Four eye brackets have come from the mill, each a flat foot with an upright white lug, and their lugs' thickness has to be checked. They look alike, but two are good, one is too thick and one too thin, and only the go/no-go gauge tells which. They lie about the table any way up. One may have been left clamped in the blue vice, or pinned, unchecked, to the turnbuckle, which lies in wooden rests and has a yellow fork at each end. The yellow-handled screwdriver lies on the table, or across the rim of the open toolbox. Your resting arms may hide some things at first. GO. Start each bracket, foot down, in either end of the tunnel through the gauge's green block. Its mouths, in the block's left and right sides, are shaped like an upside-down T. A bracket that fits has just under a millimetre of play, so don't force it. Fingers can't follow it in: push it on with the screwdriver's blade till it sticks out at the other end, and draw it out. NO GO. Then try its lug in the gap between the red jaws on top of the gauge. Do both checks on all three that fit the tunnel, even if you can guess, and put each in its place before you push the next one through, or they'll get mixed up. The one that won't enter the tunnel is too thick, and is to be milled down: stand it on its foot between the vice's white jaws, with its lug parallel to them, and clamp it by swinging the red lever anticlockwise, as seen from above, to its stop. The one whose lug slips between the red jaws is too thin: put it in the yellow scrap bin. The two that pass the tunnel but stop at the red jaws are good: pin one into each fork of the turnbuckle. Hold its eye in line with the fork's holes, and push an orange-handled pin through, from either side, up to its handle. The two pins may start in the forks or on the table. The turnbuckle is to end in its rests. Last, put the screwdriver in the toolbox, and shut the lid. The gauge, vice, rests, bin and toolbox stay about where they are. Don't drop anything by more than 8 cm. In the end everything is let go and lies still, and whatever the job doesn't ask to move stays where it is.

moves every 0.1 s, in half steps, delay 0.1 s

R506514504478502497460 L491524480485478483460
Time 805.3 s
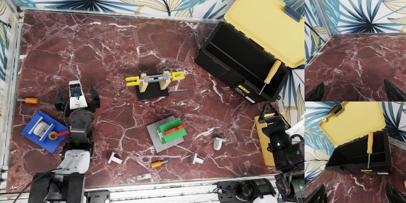C574 R628660290513528595580554473094 L464692308475530592597510523094

R512530509454502492460 L482548459468458464460
R526526535432504489476 L485532443465438444461
R537518554423504484500 L489506435467426432481
R545514568419502484500 L490496417463418428490
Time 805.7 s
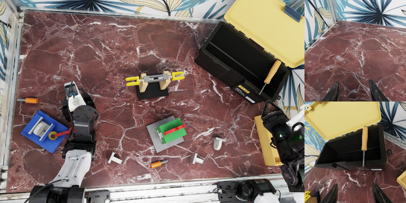C574 R631662295516548586581544460052 L463695305467545583592496539042

R545516568417500484500 L487506395455414428500
R547518572423500484500 L490520375445414429500
R548518578429500485500 L499522362439418429500
R551534573443502485500 L505516360439420427500
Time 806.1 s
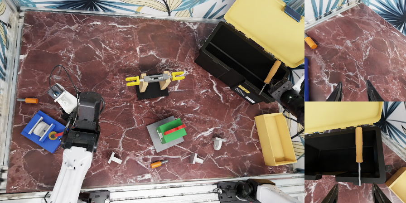C574 R638663313522576562582520446052 L463690297461569561565474571037

R551546565455502484500 L513508362442422423500
R542550532465502486500 L514504377448424421500
R535546516475502489500 L521504389452426420500
R526526497482502491500 L522512411456428422500
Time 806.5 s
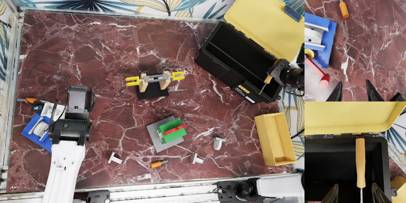C574 R643670327525586545582505443052 L463688284475591533524473593037

R520510491488502493500 L522518427462430424500
R516498493494502494500 L515534441465440434500
R514496493494502494500 L511544448469448444500
R514498493494502494500 L510546460474462461500
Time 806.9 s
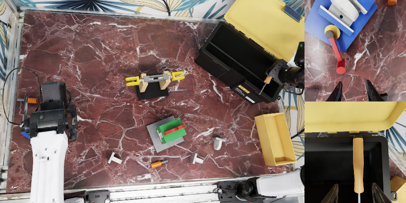C574 R645672327526587542582502443052 L462692276499599515483485597037

R514498493494502494500 L512546467477472471500
R512500495496502496500 L513532471483484481500
R508504494 L511518479488490489500
R502504496 L509508482490494494500
